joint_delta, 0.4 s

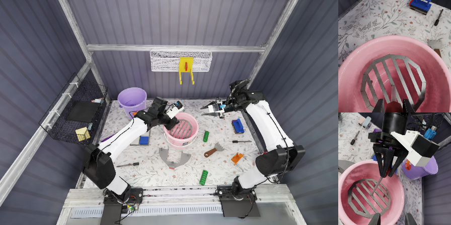R joints 8 91 100 -73 -59 -100, 308 -118 350, 11 89 -44, 80 18 57, 27. L joints -35 88 77 -32 19 15, 326 15 250, 39 -66 -65, -85 -52 2, 22. Camera -141 71 878, 64 -2 -76, -2 -100 1

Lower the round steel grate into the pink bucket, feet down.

R500500500500500500499 L469596572414445517478
